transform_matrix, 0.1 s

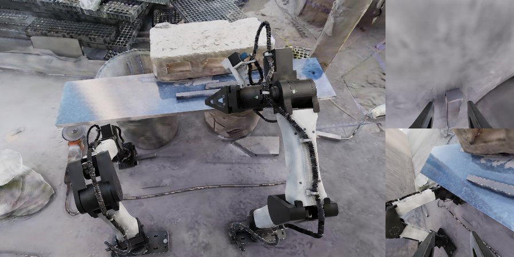R 287 -72 435, 35 82 -44, 52 -57 -64, 42. L 338 241 19, 24 -24 -94, 97 8 23, 40. Camera -96 10 920, 53 -3 -85, -10 -99 -2
right matrix: 0.776 0.524 0.351 0.287 0.008 -0.566 0.825 -0.072 0.631 -0.637 -0.443 0.435; gripper: 0.042
left matrix: -0.025 0.969 0.244 0.338 0.968 0.085 -0.236 0.241 -0.249 0.231 -0.941 0.019; gripper: 0.040

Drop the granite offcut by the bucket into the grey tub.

right matrix: 0.777 0.523 0.350 0.287 0.009 -0.565 0.825 -0.072 0.629 -0.638 -0.444 0.435
left matrix: -0.026 0.969 0.245 0.338 0.968 0.085 -0.236 0.241 -0.249 0.231 -0.940 0.019; gripper: 0.035
